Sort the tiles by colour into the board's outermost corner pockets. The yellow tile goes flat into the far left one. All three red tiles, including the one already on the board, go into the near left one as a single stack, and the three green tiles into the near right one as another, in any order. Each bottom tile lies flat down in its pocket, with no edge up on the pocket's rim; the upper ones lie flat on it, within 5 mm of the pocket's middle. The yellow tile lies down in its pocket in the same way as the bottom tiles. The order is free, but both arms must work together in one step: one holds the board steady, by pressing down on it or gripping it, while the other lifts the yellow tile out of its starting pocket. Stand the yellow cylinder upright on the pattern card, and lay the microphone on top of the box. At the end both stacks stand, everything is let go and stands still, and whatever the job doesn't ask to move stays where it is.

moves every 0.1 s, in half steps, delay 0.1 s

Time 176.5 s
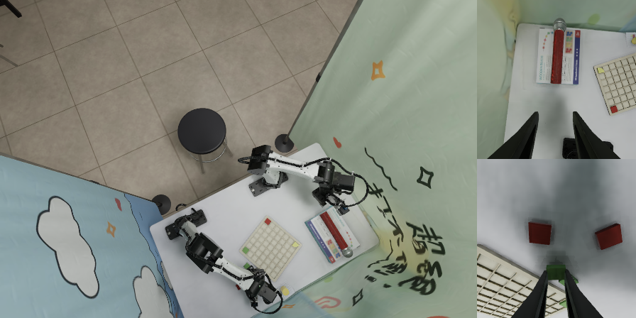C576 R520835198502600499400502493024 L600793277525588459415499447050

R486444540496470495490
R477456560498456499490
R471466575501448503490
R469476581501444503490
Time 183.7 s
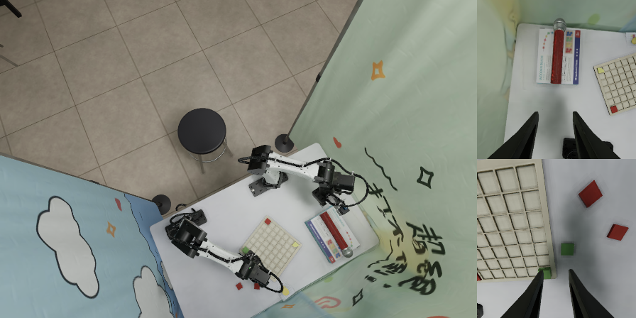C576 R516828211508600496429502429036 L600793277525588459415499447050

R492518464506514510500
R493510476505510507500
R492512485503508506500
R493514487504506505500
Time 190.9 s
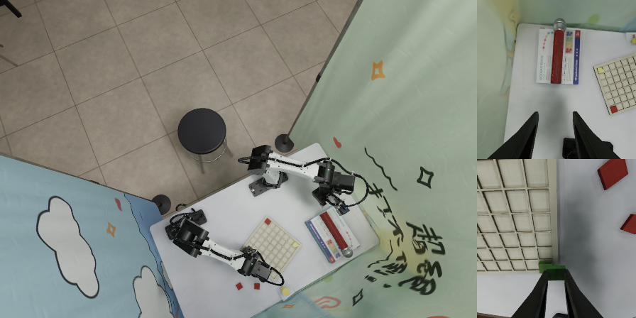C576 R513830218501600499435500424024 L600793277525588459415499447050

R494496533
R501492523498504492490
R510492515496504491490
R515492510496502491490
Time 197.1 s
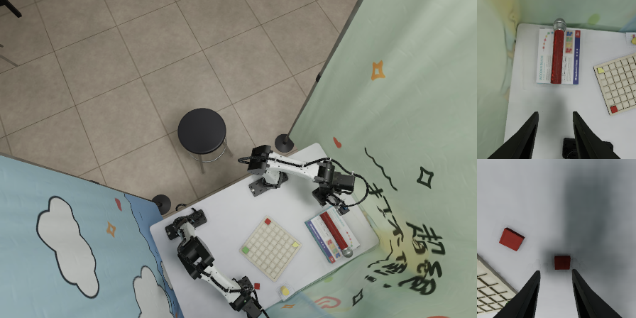C576 R507834186502600498415500448045 L600793277525588459415499447050

R491506491
R490504493
R490504493
R489504494
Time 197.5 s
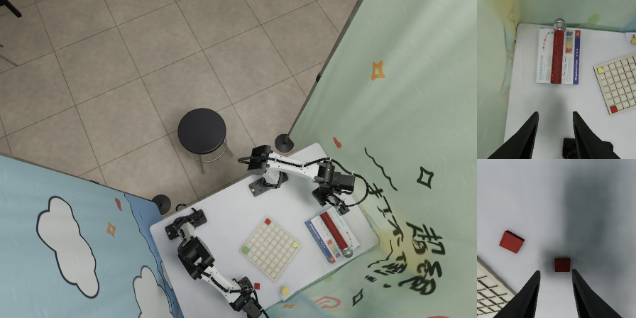C576 R507835185502600498414501448045 L600793277525588459415499447050

R489504494
R489504494
R489504494
R489504494
R491504495
R495504497
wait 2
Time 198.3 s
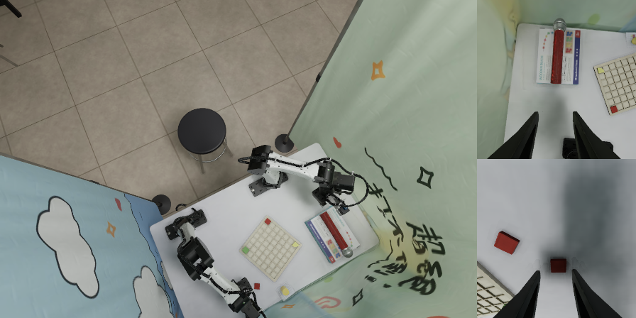C576 R506835184502600498415500448045 L600793277525588459415499447050

hold
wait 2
R496502498
R492502494502498501500
R492504494
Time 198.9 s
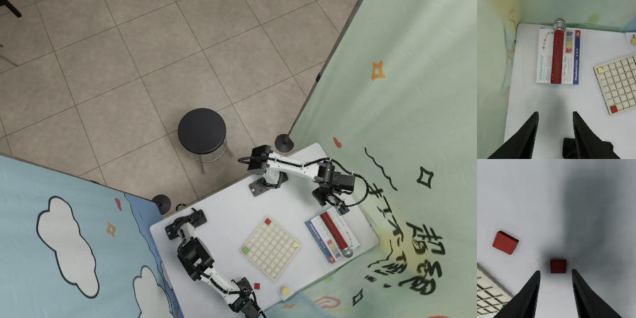C576 R506835184502600498415500447045 L600793277525588459415499447050

R495506497
R499508502502498501500
R500510504503498504500
R500514504
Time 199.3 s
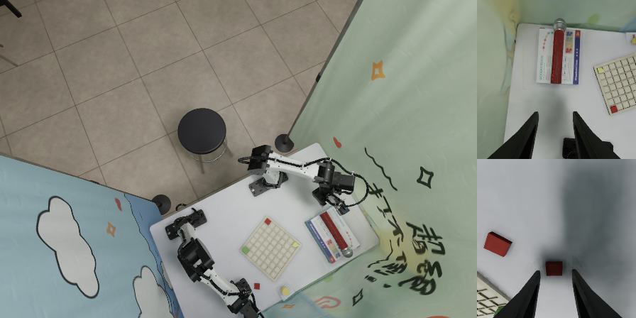C576 R505837184501600499415500447045 L600793277525588459415499447050

R497516505504498505500
R498514504504500505500
R498514504
R500500500500500500500
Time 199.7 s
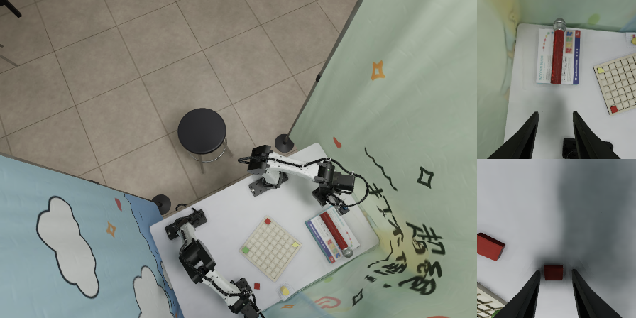C576 R504839184499600501415500447045 L600793277525588459415499447050

hold
R500498500
R499496502
R499494502
R499494502
R501492503
R501492503
R499492502500500500470
R499492502500500500470
R501492503500500500483
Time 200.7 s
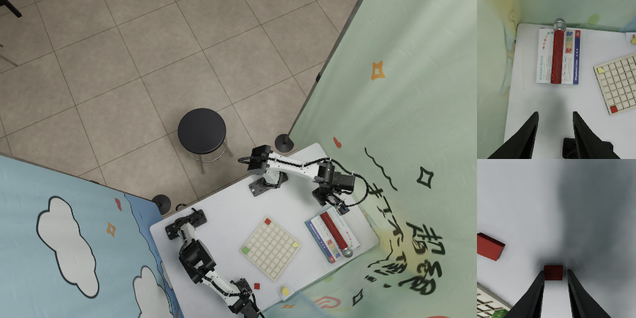C576 R504839184499600501415500447028 L600793277525588459415499447050

R501492503500500500493
R501492503500500500493
R501492503500500500493
R499492502
R499492502
R501492503
R501492503
R501492503
R501492503
R499492502
R499492502
R499492502
R499492502
R499492502
R499492502
R499492502
R499492502
R499492502
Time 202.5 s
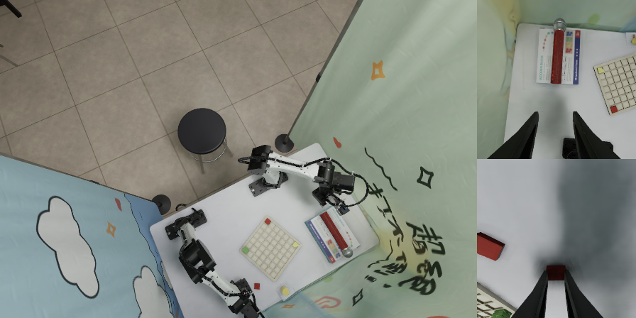C576 R504839184499600501415500447023 L600793277525588459415499447050

R502492501
R503492499
R503492499
R504492497
R504492497
R504492497
R504492497
R504492497
R504494497
R504494497
R507476495494500494490
R510458490491500491490
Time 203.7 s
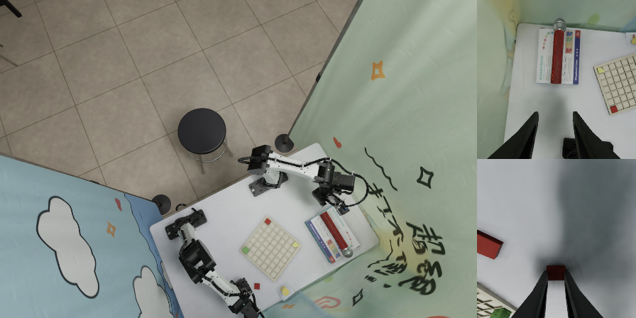C576 R504839185499600502415500447024 L600793277525588459415499447050

R513446489488500489490
R514440487486500488490
R522442514490500490490
R531446539492500494490
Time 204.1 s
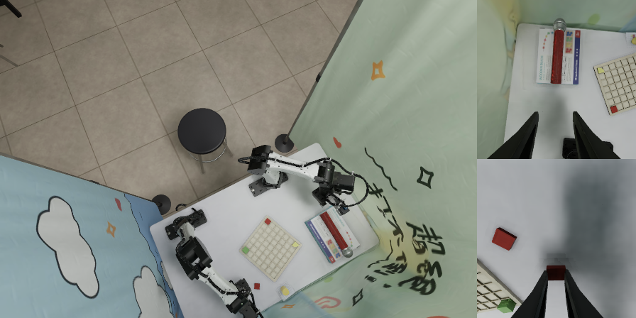C576 R505833184503600497415501447024 L600793277525588459415499447050

R528462537496502495490
R532474555498498499490
R528482562500498500490
R532484576501496503490
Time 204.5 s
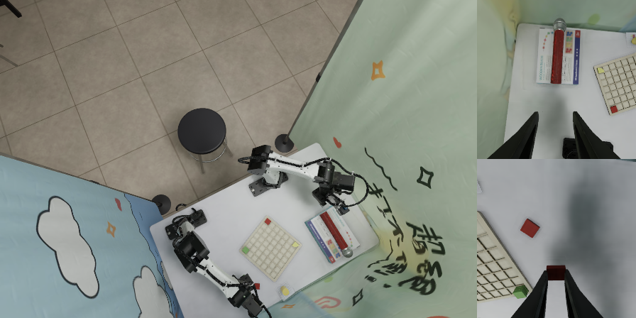C576 R509827190505600495417502444024 L600793277525588459415499447050

R523488560
R520492560501498503490
R520498565501498503490
R526496579501498503490
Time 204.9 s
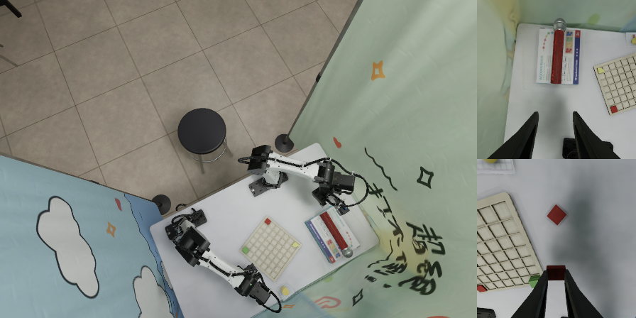C576 R515824200505600496420502440024 L600793277525588459415499447050

R522496566
R521498563501498503490
R521500563501500503490
R526500575501498503490
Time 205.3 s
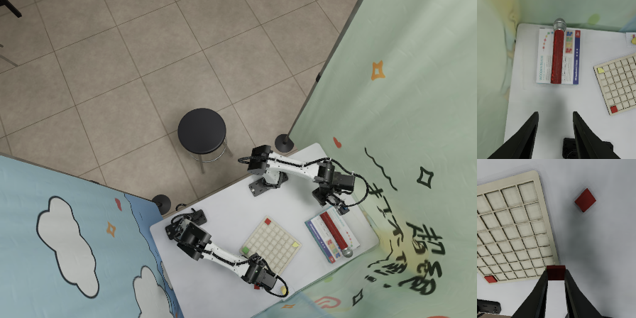C576 R520824211505600498423502436024 L600793277525588459415499447050

R521500563
R524502562499498502490
R526502561499498502490
R532504571499498502490
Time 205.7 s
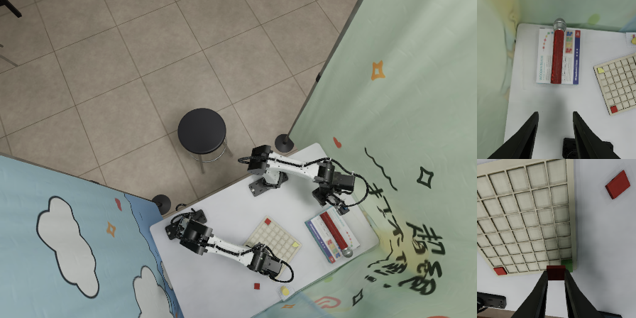C576 R524824222504600499426502432024 L600793277525588459415499447050

R528504558
R532506555500498500490
R535512557499498502490
R542516570501496503490
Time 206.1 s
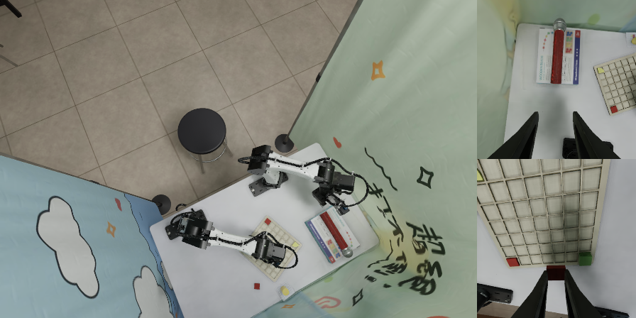C576 R528823233505600499430503429024 L600793277525588459415499447050

R534520559
R532526560500498504490
R531528557501500507490
R535530562500498504490
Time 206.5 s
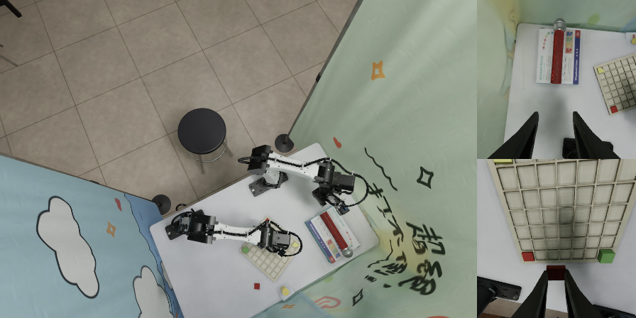C576 R533824243504600500433503426024 L600793277525588459415499447050

R529528552
R521530541
R524530531
R525532529
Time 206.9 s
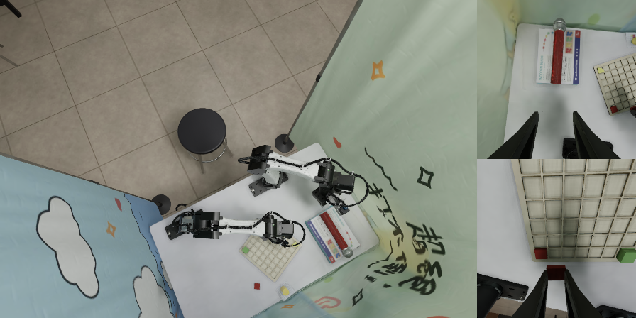C576 R536826251503600500435502424024 L600793277525588459415499447050

R525532529
R525530525
R527528517
R527530512499502497490
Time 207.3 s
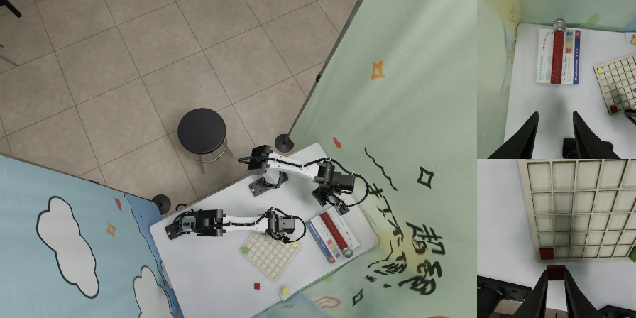C576 R537828255501600501435501424024 L600793277525588459415499447050

R530532511
R532534512
R532530512
R531526510498500495490
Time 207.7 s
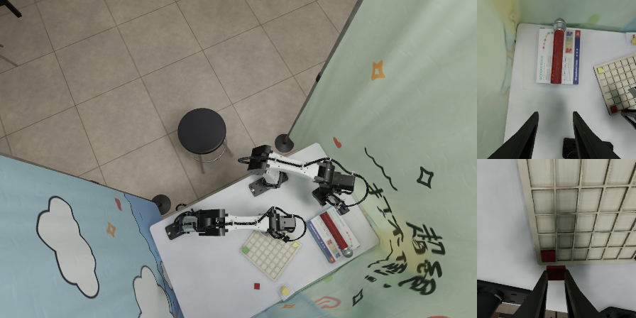C576 R537830256499600501435500424024 L600793277525588459415499447050

R528520508499502493490
R527518505499502493490
R524518506498502495490
R522518505
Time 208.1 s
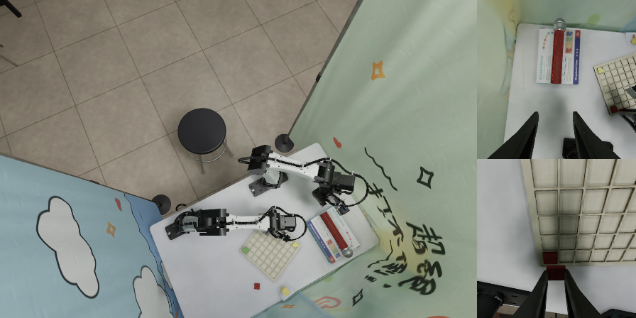C576 R538831256500600501435500424024 L600793277525588459415499447050

R522518505
R522518505
R522518505
R522518505
R522518505
R520516504
R514510503
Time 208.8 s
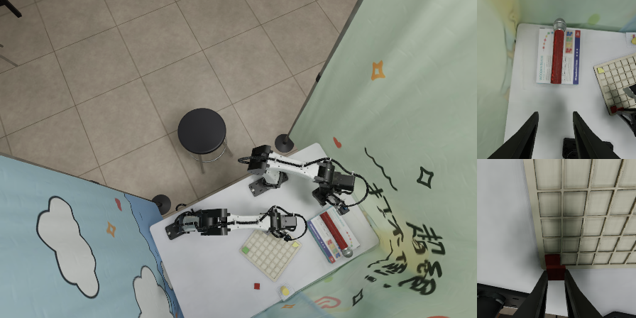C576 R539832257500600501435501424024 L600793277525588459415499447050

R509504500
R505500498
R505500498
R504500497
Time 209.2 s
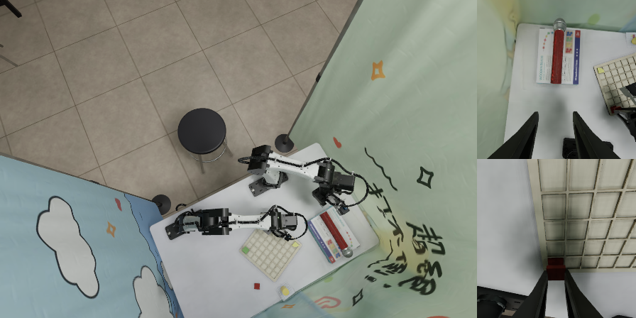C576 R540833257501600501435501424024 L600793277525588459415499447050

R504500497
R504500497
R504500497
R504500497
R504500497
hold
R504500497
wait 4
R500504500
R500504504
R498510504498500504490
R495514502
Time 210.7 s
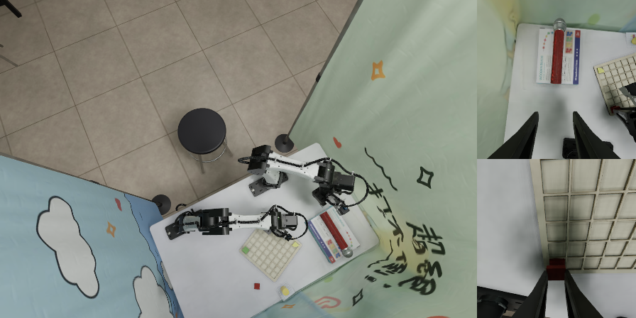C576 R541833258502600501435502424024 L600793277525588459415499447050

R494518499499500506490
R493518496499500506490
R493518496498500508490
R490518497499500506490
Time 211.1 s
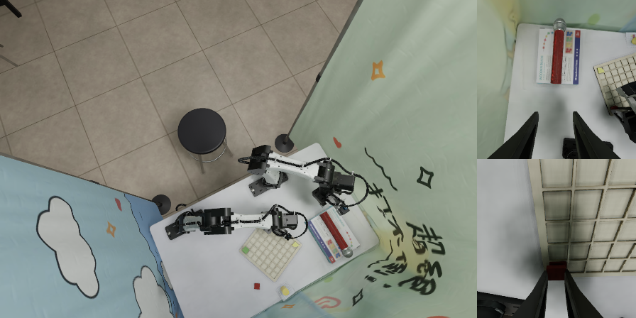C576 R541836258499600501435500424024 L600793277525588459415499447050

R490516497499500506490
R500500500500500500490
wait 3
R503482499500500496490
R507466499500500491490
R509452500500500487490
R512438499500500482490
R502442501500500482490
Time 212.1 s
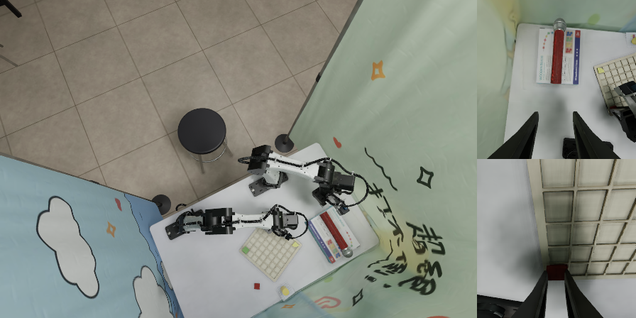C576 R541836258500600500435500424024 L600793277525588459415499447050

R492452502501500485490
R480472503500498496490
R471494503500496509490
R474500502499496511490
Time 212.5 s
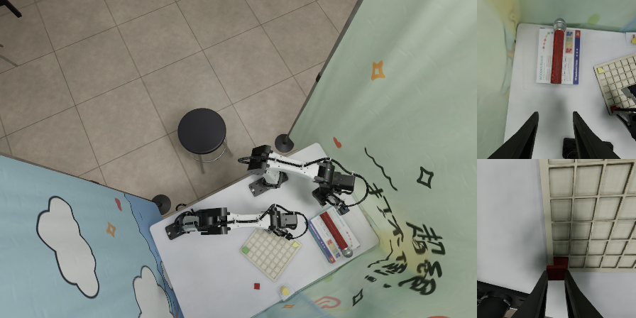C576 R542832258505600501435504424024 L600793277525588459415499447050

R476504499499498511490
R480510496499498511490
R483514493500500509490
R486518493500500509490
R487514491500500509490
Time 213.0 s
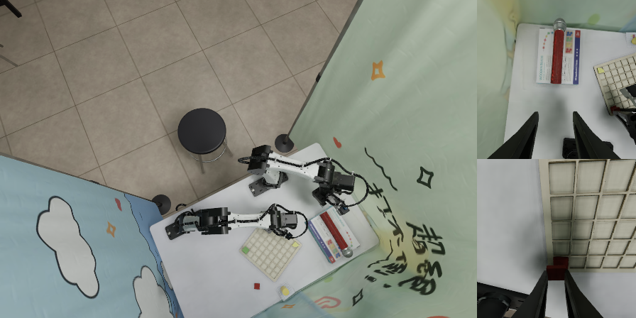C576 R542833259504600501435503424024 L600793277525588459415499447050

R489510492499500506490
R490504493
R489500494
R490500493
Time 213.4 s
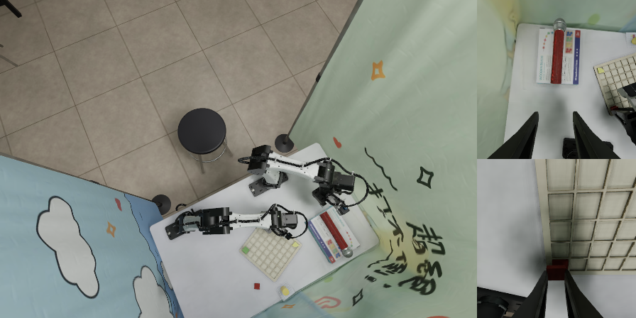C576 R541834259502600501435502424024 L600793277525588459415499447050

R490500493
R490500493
R490500493
R490500493
R489500494
R491500495
R491500495
R490500497
R490500497
R490500497
R491500495
R491500495
R491500495
R490500497
R490500497
R490500497
R491500495
R490500497
R490500497
R490500497
R490500497
R487502495499500506490
R485504494501500507490
R487506495499500506490
R491508495
R491514495499500506490
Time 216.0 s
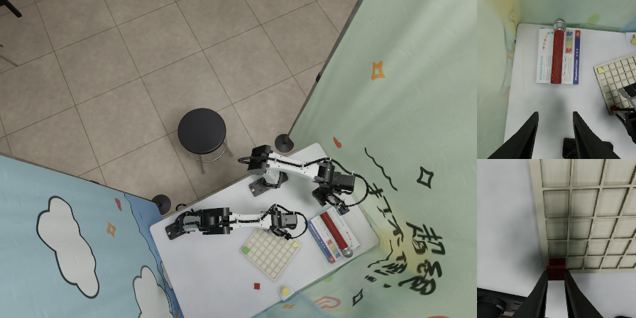C576 R540834258501600500435501424024 L600793277525588459415499447050

R490520497500500509490
R488524496500500509490
R488528498500500509490
R490526497500500509490
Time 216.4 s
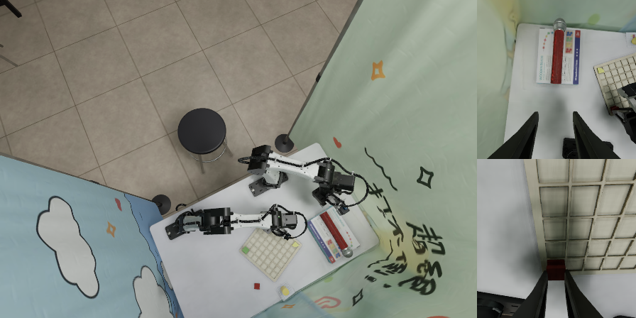C576 R539836258499600500435499424024 L600793277525588459415499447050

R490528497500500509490
R488530498501500512490
R500500500500500500490
hold
